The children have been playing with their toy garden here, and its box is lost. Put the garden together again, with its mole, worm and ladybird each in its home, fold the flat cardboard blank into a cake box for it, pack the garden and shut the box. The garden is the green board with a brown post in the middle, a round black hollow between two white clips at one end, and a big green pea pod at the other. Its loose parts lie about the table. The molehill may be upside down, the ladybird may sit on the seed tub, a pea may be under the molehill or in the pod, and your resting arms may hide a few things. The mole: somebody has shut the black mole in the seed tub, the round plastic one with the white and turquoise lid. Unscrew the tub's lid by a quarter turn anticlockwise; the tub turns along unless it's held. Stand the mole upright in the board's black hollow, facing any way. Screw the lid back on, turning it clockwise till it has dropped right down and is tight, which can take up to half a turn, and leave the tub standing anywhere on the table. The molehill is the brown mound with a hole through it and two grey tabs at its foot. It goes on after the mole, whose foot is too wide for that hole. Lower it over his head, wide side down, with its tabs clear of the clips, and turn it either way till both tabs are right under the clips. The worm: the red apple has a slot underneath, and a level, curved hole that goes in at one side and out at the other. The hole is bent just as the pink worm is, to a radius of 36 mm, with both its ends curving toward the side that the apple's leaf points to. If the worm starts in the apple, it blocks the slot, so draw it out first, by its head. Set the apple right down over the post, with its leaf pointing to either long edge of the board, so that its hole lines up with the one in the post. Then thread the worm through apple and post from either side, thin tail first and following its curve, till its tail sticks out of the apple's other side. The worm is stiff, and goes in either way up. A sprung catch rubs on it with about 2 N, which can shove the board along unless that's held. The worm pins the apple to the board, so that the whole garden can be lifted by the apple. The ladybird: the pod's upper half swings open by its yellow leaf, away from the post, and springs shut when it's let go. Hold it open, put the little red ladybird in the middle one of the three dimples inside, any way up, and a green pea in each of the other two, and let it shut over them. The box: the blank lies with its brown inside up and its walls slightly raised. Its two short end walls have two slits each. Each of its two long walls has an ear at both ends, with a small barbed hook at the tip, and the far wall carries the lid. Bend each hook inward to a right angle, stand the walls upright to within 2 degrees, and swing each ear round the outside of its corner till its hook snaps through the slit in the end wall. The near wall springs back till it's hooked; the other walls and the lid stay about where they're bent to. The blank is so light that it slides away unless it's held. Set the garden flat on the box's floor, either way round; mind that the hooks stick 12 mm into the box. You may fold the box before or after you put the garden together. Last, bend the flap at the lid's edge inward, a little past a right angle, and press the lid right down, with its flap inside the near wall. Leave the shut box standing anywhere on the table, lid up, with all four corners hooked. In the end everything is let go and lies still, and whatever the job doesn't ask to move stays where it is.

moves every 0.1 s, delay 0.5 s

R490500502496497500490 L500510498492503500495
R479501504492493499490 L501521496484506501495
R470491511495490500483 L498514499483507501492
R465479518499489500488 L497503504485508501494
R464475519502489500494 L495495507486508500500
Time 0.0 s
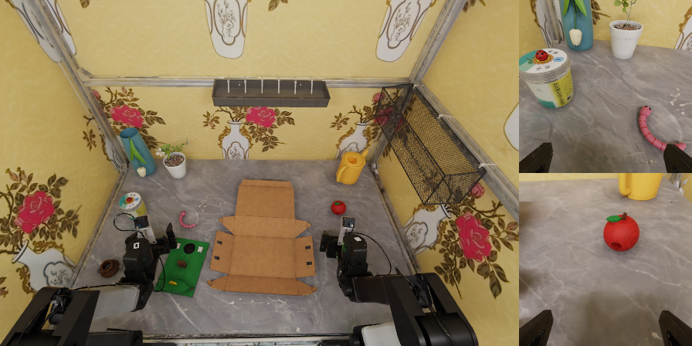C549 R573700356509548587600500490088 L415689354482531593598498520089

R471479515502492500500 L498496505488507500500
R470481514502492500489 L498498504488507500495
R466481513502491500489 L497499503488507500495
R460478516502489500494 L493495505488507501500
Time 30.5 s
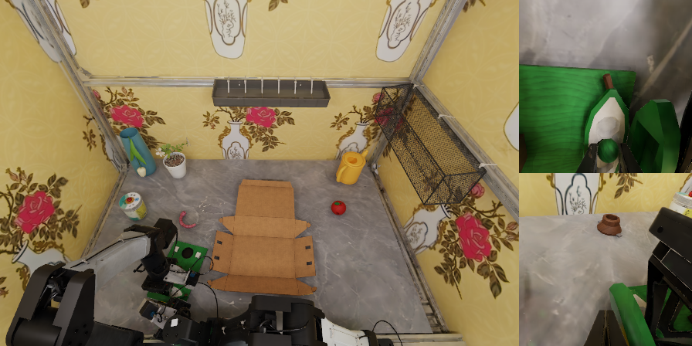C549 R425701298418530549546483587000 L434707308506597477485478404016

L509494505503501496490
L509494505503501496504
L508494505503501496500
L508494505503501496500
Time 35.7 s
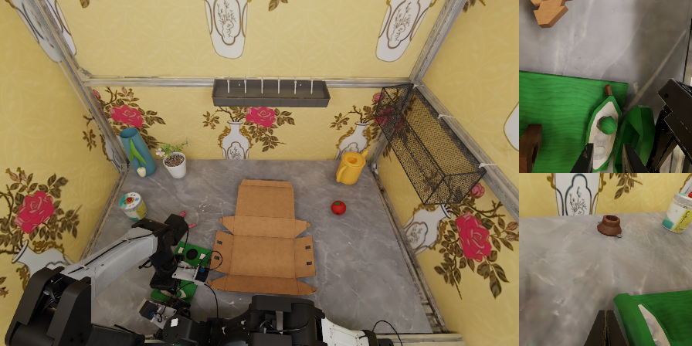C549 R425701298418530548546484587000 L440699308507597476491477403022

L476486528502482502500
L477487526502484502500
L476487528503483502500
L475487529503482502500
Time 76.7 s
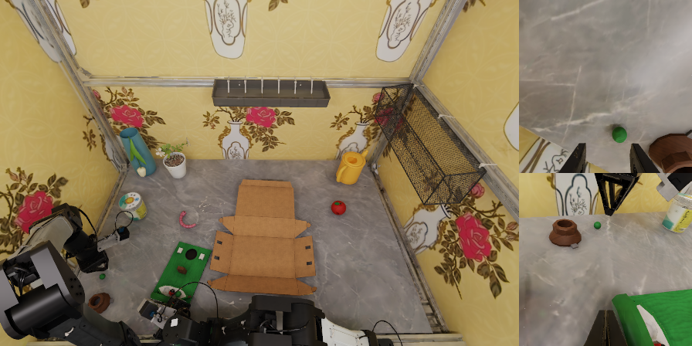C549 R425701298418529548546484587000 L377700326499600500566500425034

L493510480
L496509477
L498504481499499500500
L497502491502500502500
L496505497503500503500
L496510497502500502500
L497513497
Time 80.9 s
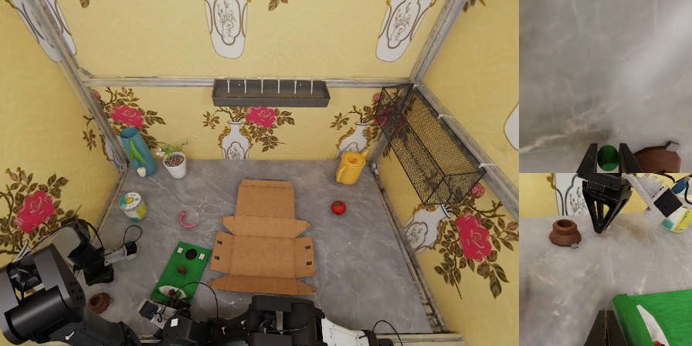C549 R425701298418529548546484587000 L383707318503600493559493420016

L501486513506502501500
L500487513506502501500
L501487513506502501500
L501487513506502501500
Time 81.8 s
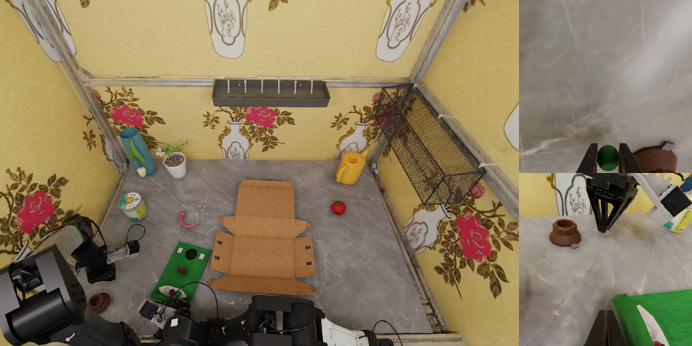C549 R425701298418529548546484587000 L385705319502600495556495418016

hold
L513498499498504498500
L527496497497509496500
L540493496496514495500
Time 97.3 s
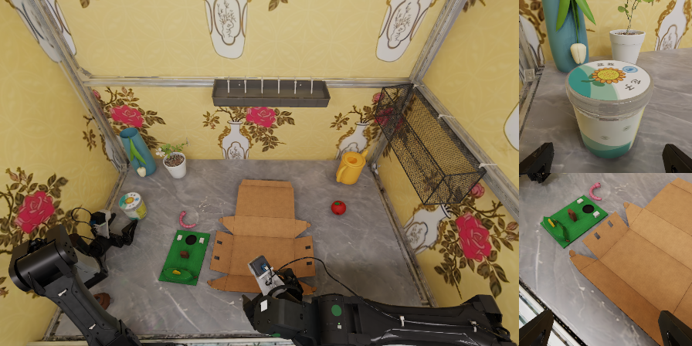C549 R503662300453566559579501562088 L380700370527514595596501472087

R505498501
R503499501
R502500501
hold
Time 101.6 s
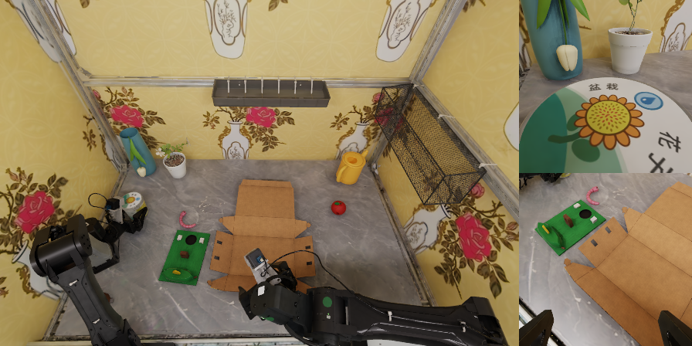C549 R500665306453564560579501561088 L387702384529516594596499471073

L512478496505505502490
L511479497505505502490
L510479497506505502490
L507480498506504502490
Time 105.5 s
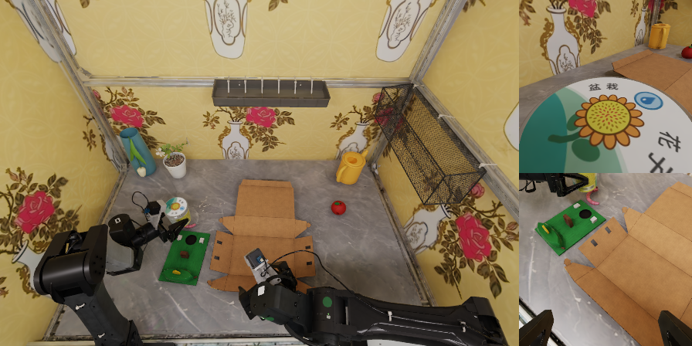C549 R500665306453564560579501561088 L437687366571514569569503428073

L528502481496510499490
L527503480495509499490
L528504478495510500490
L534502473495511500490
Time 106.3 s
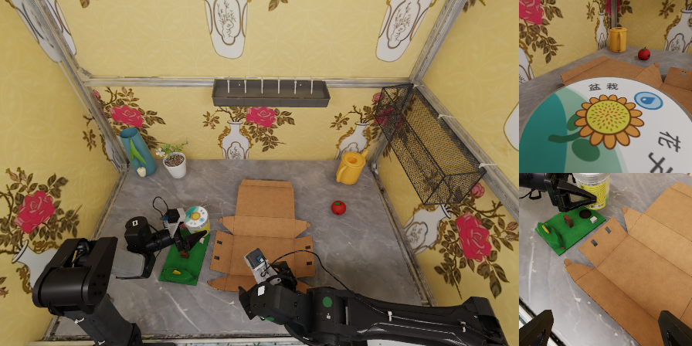C549 R500665306453564560579501561088 L457684354585513552552503414073

L527502476496510500490
L526503476496509501490
L526503474495510501490
L531503469495512501490
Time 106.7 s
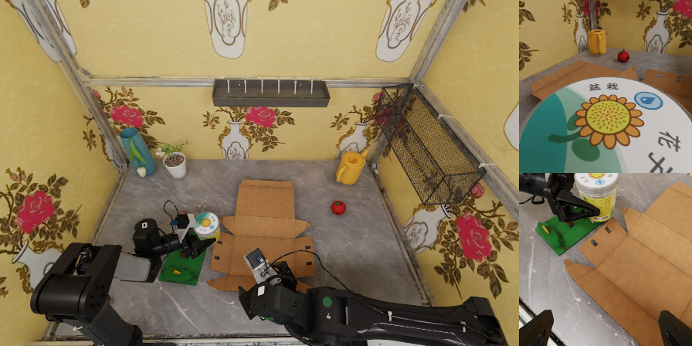C549 R500665306453564560579501561088 L466682347590513542542504409073

L524504476495509501490
L523505476495509501490
L524506474495509502490
L528505469495511502490
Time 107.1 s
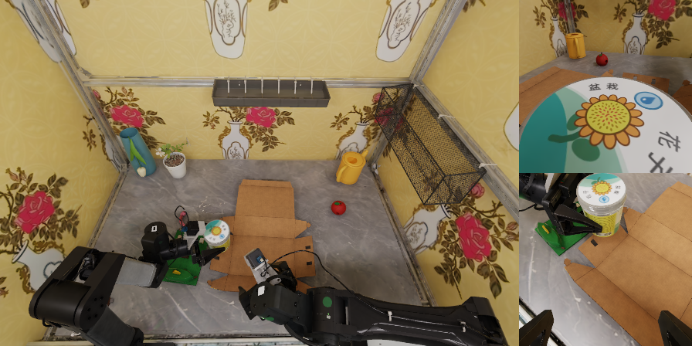C549 R500665306453564560579501561088 L476681338595513530529504404073

L522505475495508502490
L518506479495506502490
L515507483495505502490
L515507483495505502490
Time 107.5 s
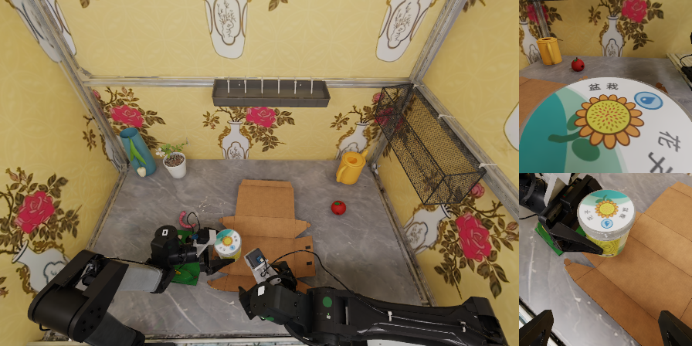C549 R500665306453564560579501561088 L485680329598512517516505401073

L513506486496504502490
L511506489496503502490
L509506493496502502490
L508506495496501502490
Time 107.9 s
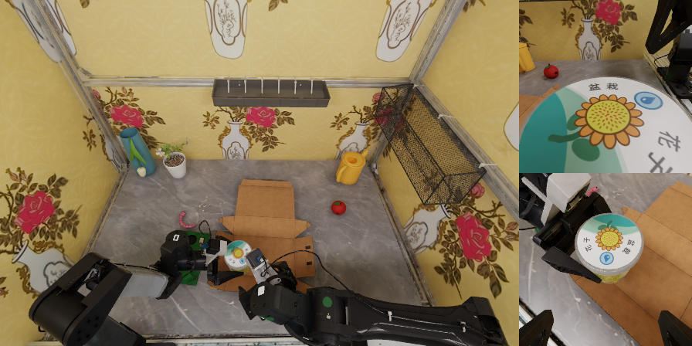C549 R500665306453564560579501561088 L493680320599512505504505400073

L507506496496500502490
L507506496496500502490
L506506499496500502490
L505506499496500502490
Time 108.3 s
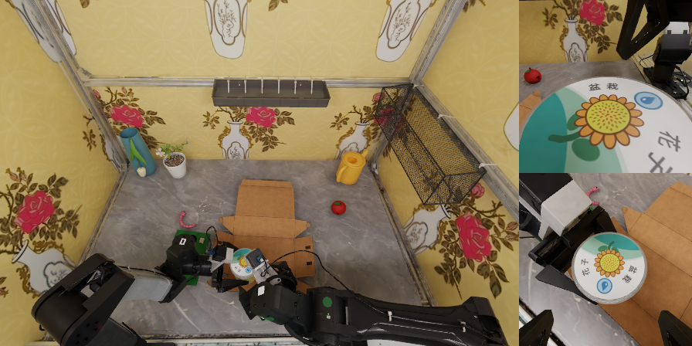C549 R500665306453564560579501561088 L496680315599512498497505400073

L505506499496500502490
L505506500496499502490
L504506501497499502490
L503506503497498502490
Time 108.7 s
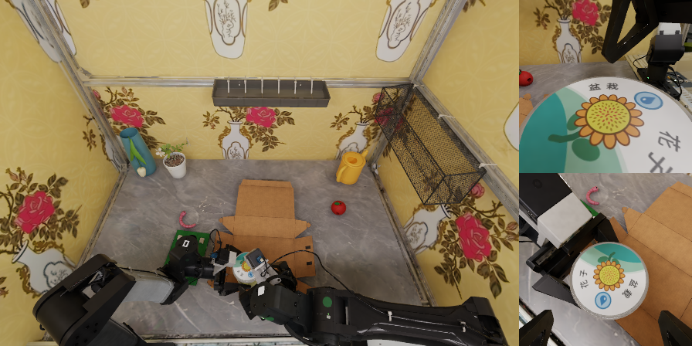C549 R500665306453564560579501561088 L498680313599513495494504400073

L502506504497498502490
L502506504497498502490
L502506504497498502490
L502506503497498502490
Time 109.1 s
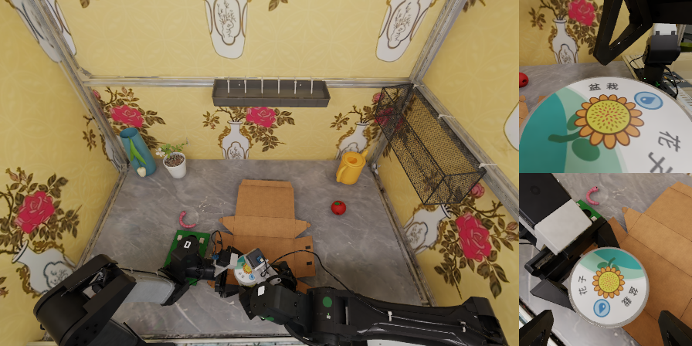C549 R500665306453564560579501561088 L499680311599513493493504400073

L502505503497499502490
L502503502
L501501502
hold
hold
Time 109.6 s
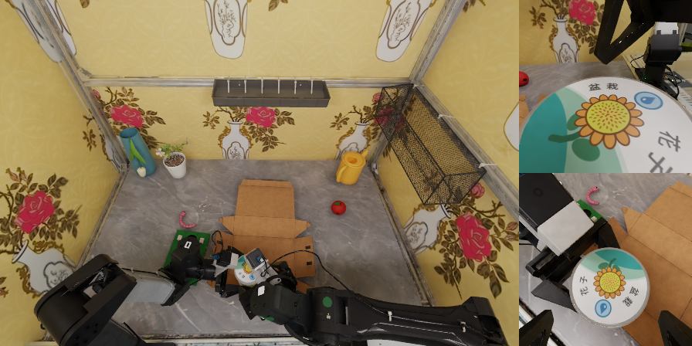C549 R500665306453564560579501561088 L499680312599513494494503400073

hold
hold
hold
hold
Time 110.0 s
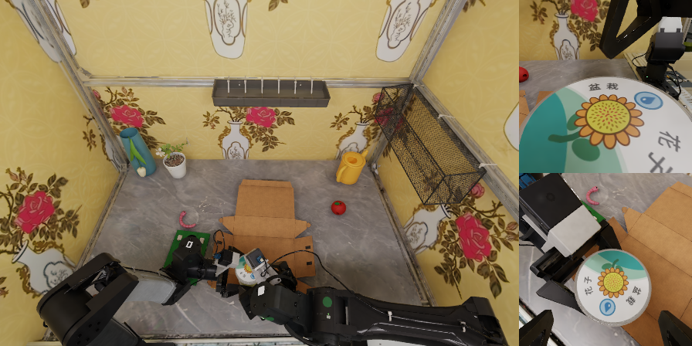C549 R500665306453564560579501561088 L499681312599514495494501400073

R496501506501499501500
R491503513501498501500
R490505517
R488509514500498501500
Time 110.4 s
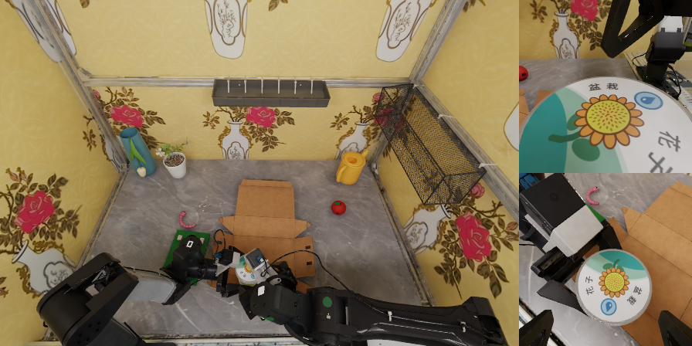C549 R500665306453564560579501561088 L499681313599515495494501400073

R487510509499496502500
R487512506499496502500
R488513504499496501500
R488512503499496501500
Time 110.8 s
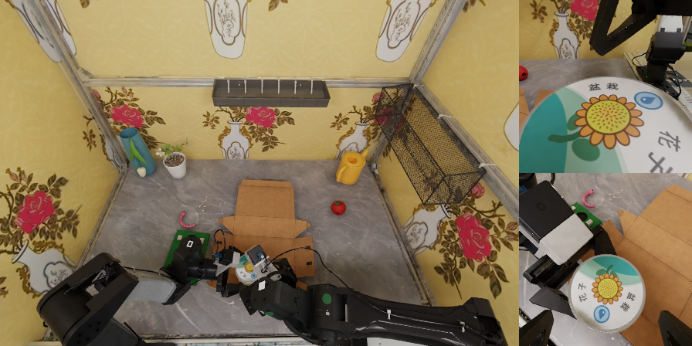C549 R500665310455564562581500559088 L499681313599515495494501400073

R490511501499496501500
R493511500498497500500
R495511499498497499500
R496511498498497499500
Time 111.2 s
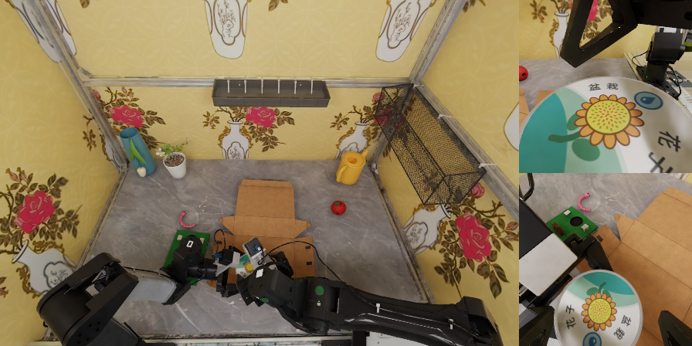C549 R498667314455563563581500559088 L499681313599515495494501400073

R497510498498497499500
R497508497499497499500
R497508497499497499460
R497508497499498499460
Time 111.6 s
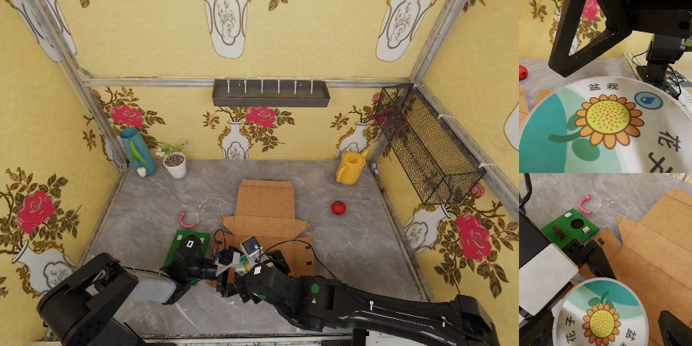C549 R496668315454563563581500559088 L499682313599515495495500400073

R500508498499499498460
R500508498499499498460
R500507498499499498460
R501507498
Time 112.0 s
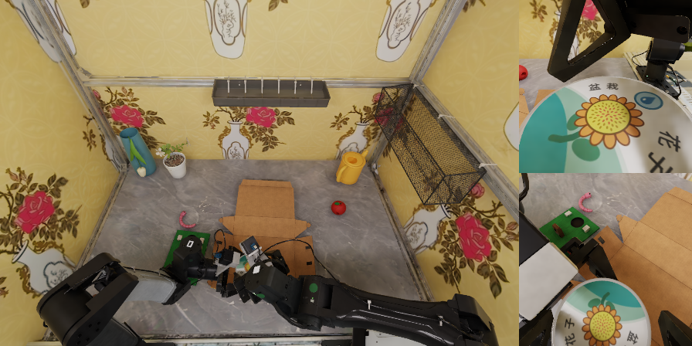C549 R496668315453563562580501560079 L499681313599515495495500400073

R501506498 L500498499
R501506498 L500498499
R501506498 L501498499
R496505495499490498490 L501498499
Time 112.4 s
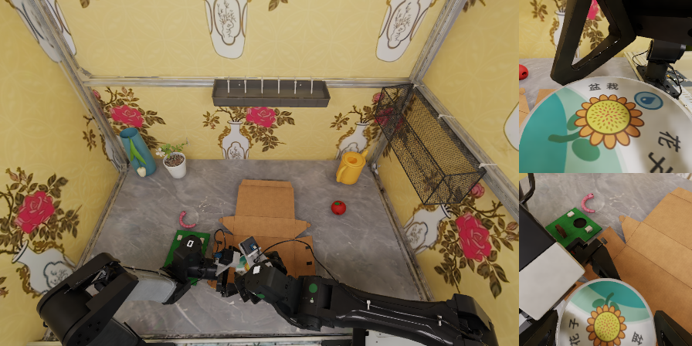C549 R496668315453563562580501560079 L499682313599515495495501400073

R492504491499482498490 L501498499
R492503490500474498490 L501497498
R493502487500468497490 L501496496
R494502485501464497490 L501496495500503498490
R495502483501462497490 L501496494501503498490
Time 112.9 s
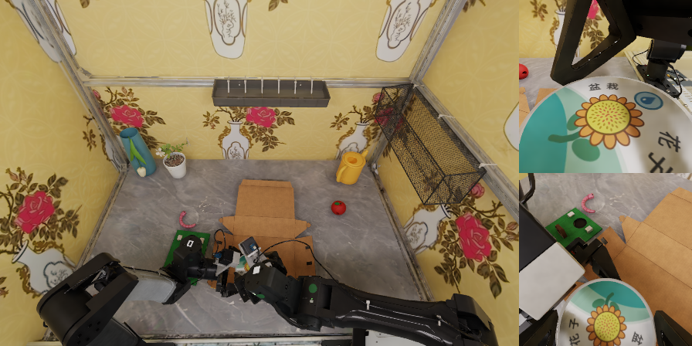C549 R495669315452563562580501560079 L499682313599516495495500400073

R496503483502462497490 L501496495501503498490
R497503483502463497490 L501497495501503498490
R498503483502464497490 L501497496501502499490
R499504483502465497490 L501497496
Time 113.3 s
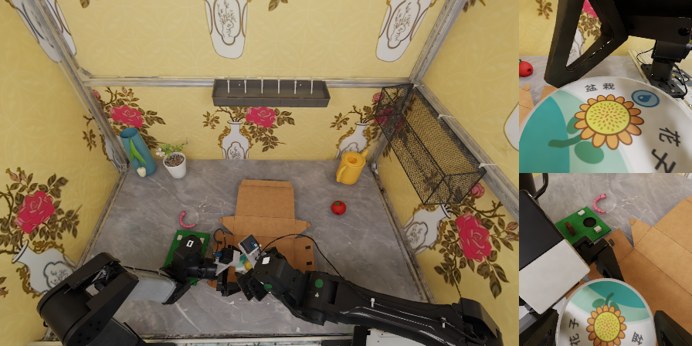C549 R495669316441562552568502574079 L499682314599516498498500400073

R500504484502466497490 L501497497
R501503485502466497490 L501496499
R503503486502467497490 L501496500
R504504486502467497490 L501496500
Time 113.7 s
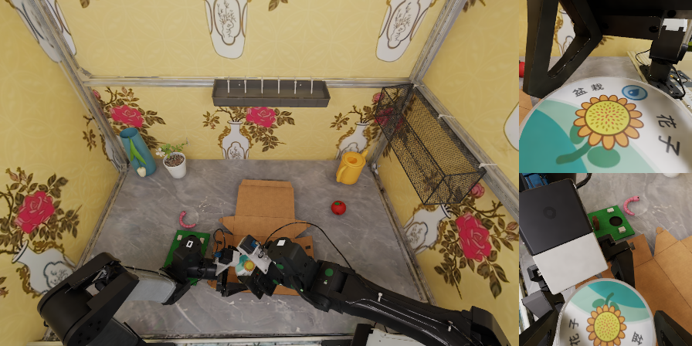C549 R495669315429562533543501590079 L499682313599515497497500400073

R505504486501468497490 L501496501
R506504486501469497490 L501497502
R507504487502470497490 L501496502
R508503488502471497490 L501496503
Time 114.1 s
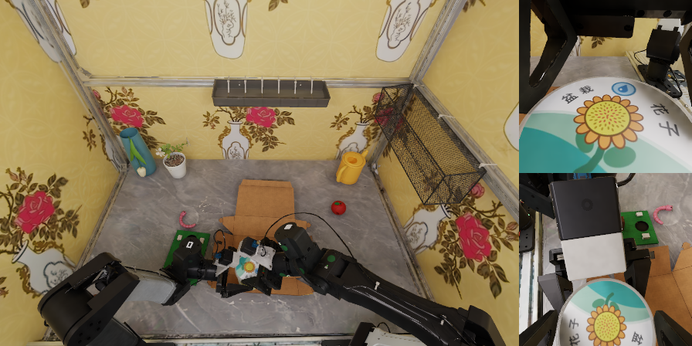C549 R495669314422562511515501599079 L499682313599515496496499400073

R508503489502471497490 L500496504
R509503490502472497490 L500496505502498499490
R510502490501472497490 L500496505502498499490
R511502490502472496490 L500496505502498499490
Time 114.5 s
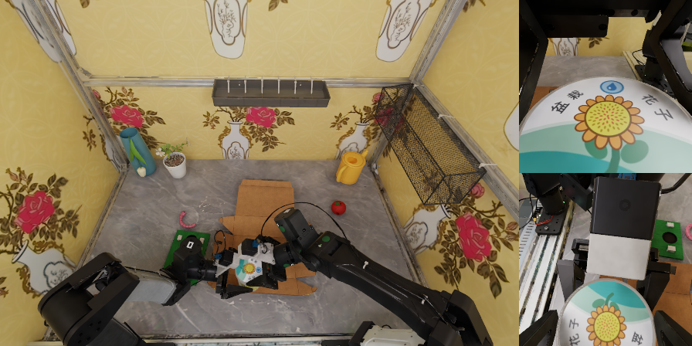C549 R495669312422561488486501599079 L499683312599516494494499400073

R511502491502472496490 L500497505
R512502491502472496490 L500498505
R510503495503480496490 L500498505
R508503498503487497490 L500499505
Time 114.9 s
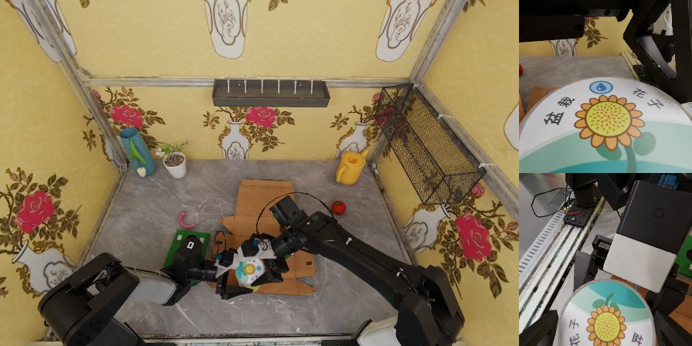C549 R495669312427561468460501592079 L499682311599515493493499400073

R506504501503493497490 L500499505
R503504504503496496490 L500499505
R502505506503497495490 L500499504
R502505506504498495490 L500499504
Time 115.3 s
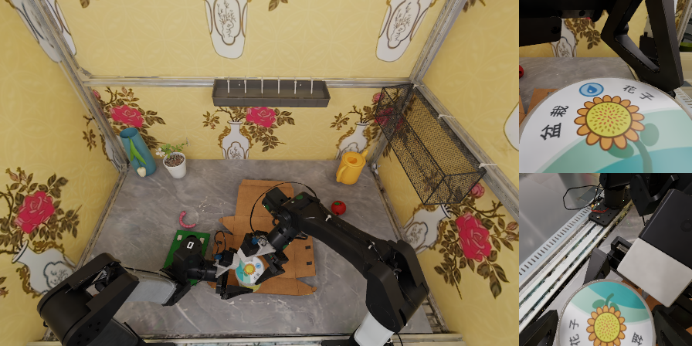C549 R495668311437560451439501579079 L499682311599515493493499400073

R503505506504499496490 L501499503
R503504505504500496490 L501499503
R503505505504500496490 L501499502
R503505505504500496490 L501499503
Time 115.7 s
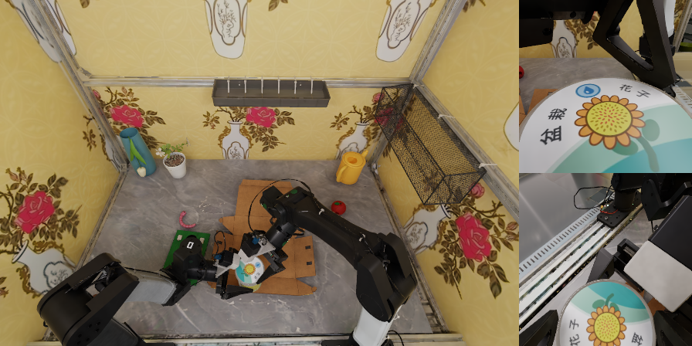C549 R495668311439559448435500576079 L499682311599515493493499400073

R503505505504500496490 L501499503
R503505505504500496490 L501499502
R503505505504500496490
R503505505504500495490
R503505505504499495490
R503505504504499495490
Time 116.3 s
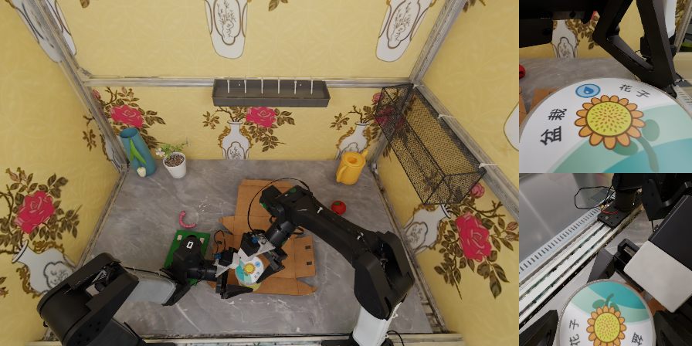C549 R495668312439559448435500576079 L499682312599515494494500400073

R503505504504499496490
R503505504504500496490
R503506504503500495490
R503506504503500495514
R503506504503500495510
R503505504503500495509
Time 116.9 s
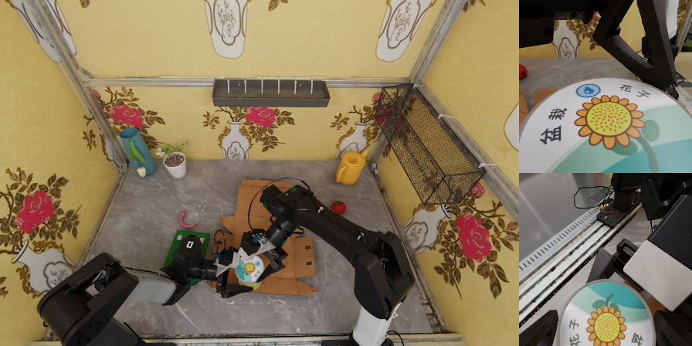C549 R495668312439559448435499576079 L499682312599515495495500400073

R502500501502500497500 L496513495495501504490
R502501500502500497500 L496514493495502504490
L496514493495502504490
R500500500 L496513493496502504490
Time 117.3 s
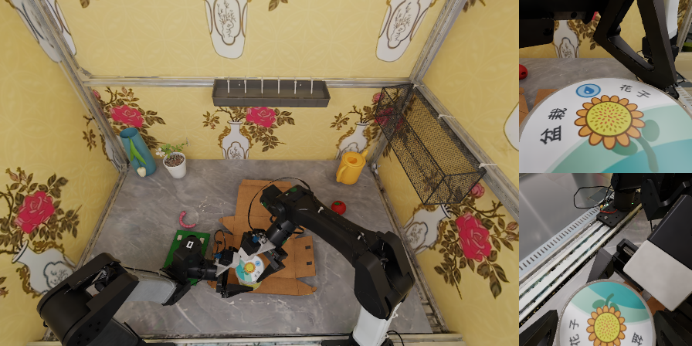C549 R496669313440561449435499576087 L500678314599512496495505400073

L497512494496502503490
R499499499 L497511494496501503490
R499499499 L497509495497501502490
R499499499 L497508496497501502490
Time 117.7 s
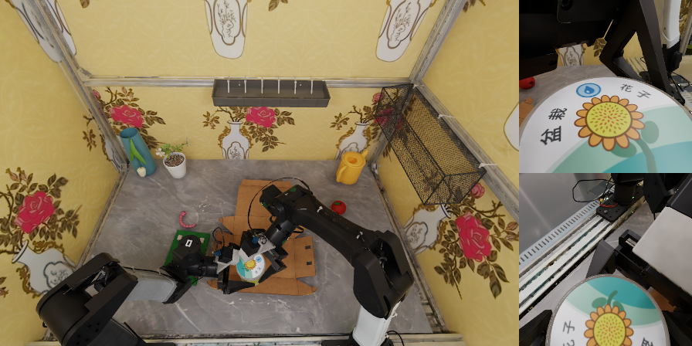C549 R496670313441562449434498575087 L500678314599512497496504400073

R499498499 L498507496497501502490
R499498500 L499506497497501502490
R499497501 L499505498497501502490
R500496501499502502500 L499505499
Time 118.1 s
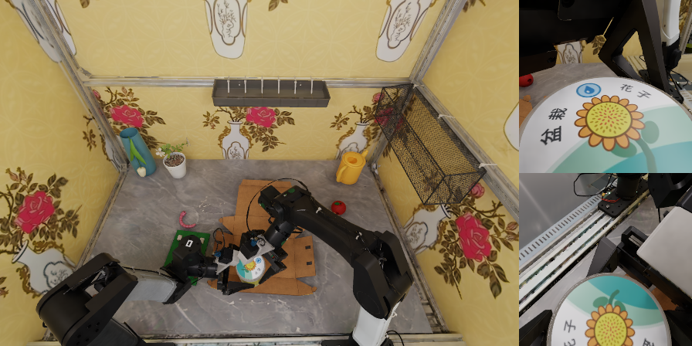C549 R496671312443565450433499574087 L500679313599513496496504400073

R499496501499502502500 L499504499
R499495501499501503500 L500503499
R498495500499501503500 L500503500
R498495500499501503500
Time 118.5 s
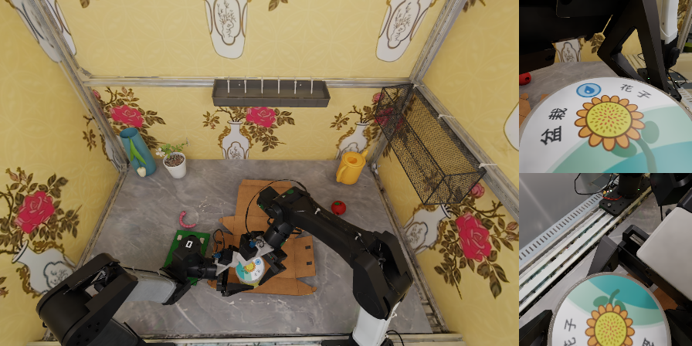C549 R496672312444566450433500574087 L500680313599513495495503400073

R498495500499501503500
R498494500500500503500
R498494500500500503500
R498494500500500503500
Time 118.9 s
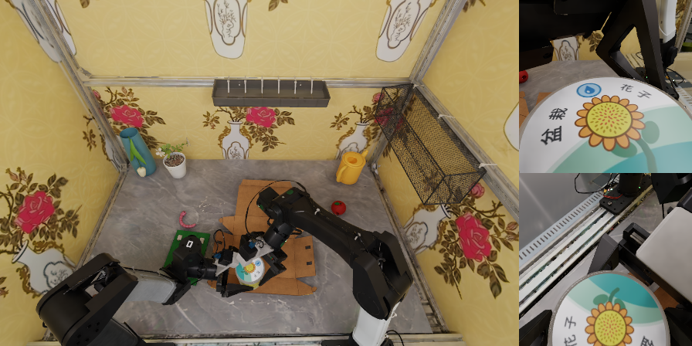C549 R496672312444566450433501575087 L499681312599514494494502400073

R499495500
R499495499
R500496499 L501500502
R501497498 L501499502
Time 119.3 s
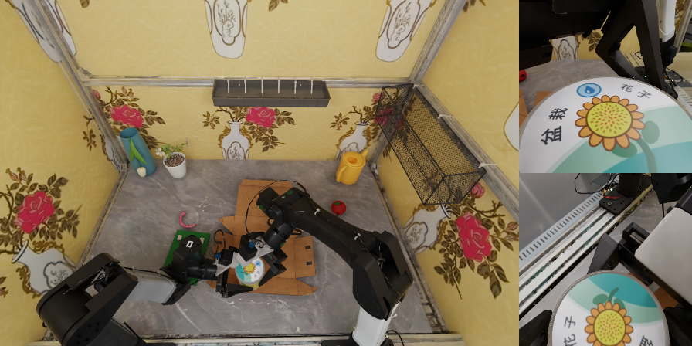C549 R496672312444566449434501575087 L499681312599514494493501400073

R501497498 L500499502
R501498498 L500499503
R501498499 L500499503
L500499502
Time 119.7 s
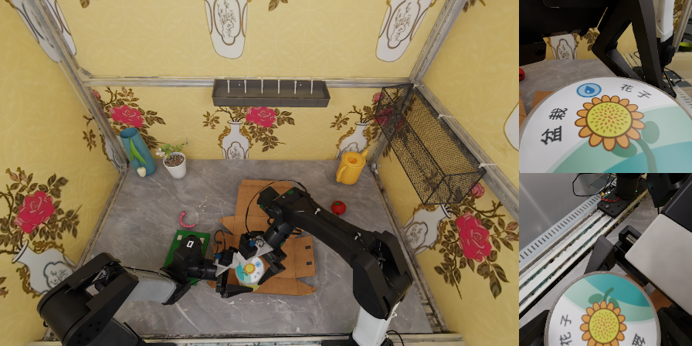C549 R495672312442564450434500575087 L499681312599514493493501400073

L501499502
L501499502
L500499502
L500499502
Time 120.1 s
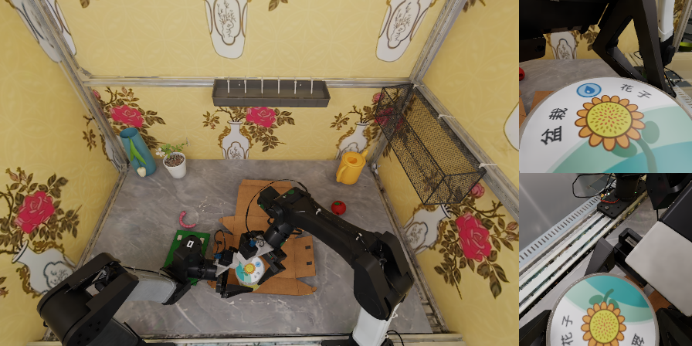C549 R495671312442564450434499575087 L499681312599515493493500400073

hold
hold
hold
hold
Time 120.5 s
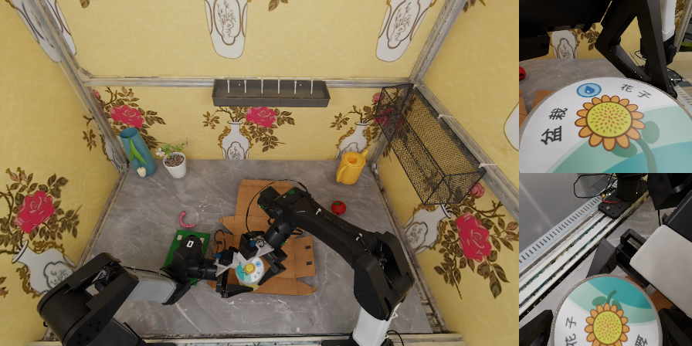C549 R496671312442564449434500575087 L499681312599515494494501400073

hold
R500501500
R501501499
R501500499500500500460
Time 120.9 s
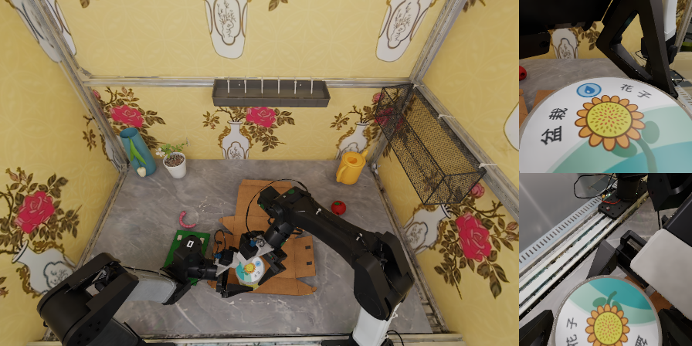C549 R495670312442564449434499575087 L499681312599515494494501400073

R501500499500500500460
R501500499500500500460
R501500499500500500460
R501500499500500500460
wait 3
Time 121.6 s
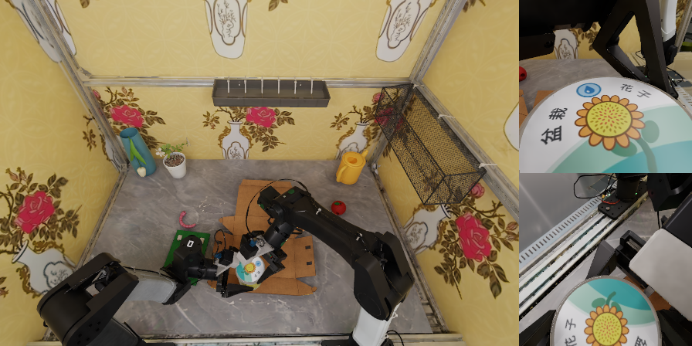C549 R495670312442564450434499575080 L500681312599515494494501400073

R501499499 L500500500501500499490
R501498498499500499490
R501497498 L500503500
R501495498 L500506500
R501495499 L500508499
R500494499 L499510498499499501490
R500495498 L499510498
R500496498 L498509498
